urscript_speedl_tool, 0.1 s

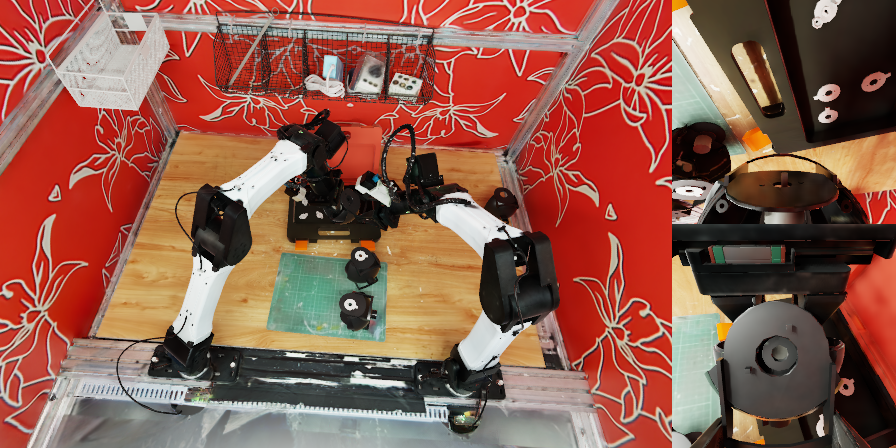R 89 736 516, -76 59 27, 27 -9 96, 59. L 21 760 538, 37 93 -2, 25 -8 96, 21. Camera 897, 2 84 54, 100 -2 0

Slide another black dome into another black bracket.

speedl(in_tool([-0.010, 0.003, 0.000, 0.00, -0.04, 0.04]), a=5) # right
rq_move(130) # right
speedl(in_tool([-0.002, -0.004, 0.004, 0.02, 0.01, -0.01]), a=5) # left
rq_move(214) # left
